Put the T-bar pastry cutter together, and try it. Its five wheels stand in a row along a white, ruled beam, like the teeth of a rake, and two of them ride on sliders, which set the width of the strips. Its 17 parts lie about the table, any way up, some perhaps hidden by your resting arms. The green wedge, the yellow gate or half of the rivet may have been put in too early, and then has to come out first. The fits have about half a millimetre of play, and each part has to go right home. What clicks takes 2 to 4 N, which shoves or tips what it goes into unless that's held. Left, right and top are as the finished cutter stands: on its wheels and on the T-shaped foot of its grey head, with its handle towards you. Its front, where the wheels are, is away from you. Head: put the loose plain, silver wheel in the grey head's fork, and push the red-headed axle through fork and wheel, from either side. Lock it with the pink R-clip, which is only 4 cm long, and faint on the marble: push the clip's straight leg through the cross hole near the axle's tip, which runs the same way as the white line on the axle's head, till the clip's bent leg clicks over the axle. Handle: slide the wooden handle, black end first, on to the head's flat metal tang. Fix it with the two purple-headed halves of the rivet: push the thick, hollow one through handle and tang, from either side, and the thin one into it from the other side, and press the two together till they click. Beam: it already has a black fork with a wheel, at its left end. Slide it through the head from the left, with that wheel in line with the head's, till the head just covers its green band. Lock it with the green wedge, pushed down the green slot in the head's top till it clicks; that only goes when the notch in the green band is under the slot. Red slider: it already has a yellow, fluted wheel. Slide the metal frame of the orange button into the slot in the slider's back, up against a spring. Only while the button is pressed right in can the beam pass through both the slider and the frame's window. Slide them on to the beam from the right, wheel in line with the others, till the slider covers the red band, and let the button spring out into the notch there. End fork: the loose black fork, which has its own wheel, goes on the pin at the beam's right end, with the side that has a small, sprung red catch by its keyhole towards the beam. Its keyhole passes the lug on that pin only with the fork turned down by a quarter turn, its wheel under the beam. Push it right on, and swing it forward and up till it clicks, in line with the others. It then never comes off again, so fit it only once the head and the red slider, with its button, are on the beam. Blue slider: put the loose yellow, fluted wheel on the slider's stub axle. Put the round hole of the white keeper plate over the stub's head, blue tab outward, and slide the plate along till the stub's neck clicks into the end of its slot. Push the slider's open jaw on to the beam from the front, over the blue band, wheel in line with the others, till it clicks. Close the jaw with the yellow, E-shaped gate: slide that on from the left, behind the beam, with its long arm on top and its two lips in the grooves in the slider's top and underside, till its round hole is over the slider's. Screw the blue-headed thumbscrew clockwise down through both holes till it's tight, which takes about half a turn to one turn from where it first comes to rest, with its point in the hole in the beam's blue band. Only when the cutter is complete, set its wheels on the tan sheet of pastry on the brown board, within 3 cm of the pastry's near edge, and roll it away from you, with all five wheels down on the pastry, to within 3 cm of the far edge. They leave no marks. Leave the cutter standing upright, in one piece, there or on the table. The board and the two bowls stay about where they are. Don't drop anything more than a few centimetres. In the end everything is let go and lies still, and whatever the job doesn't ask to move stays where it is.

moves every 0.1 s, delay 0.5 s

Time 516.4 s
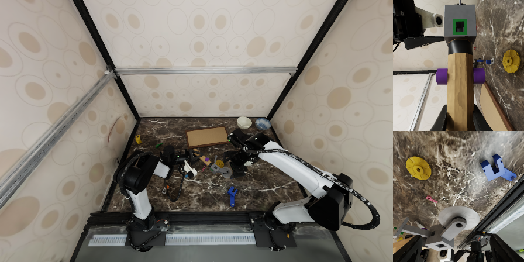C551 R544658315470595498525506403079 L510666337598505519495600500028

R530511522514494487493
R531513527516494485493
R527512523514495487493
R528512526515495486493
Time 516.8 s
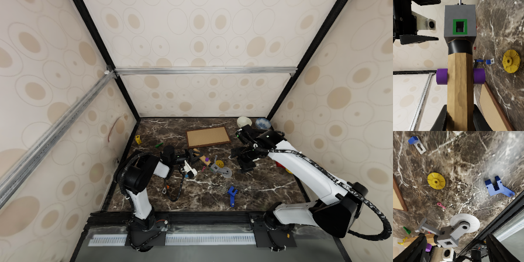C551 R554657319479597509530515406069 L510666337598505519495600500028

R531513530516495484493
R527512526514496486493
R529513528514496484493
R531512531514496482493
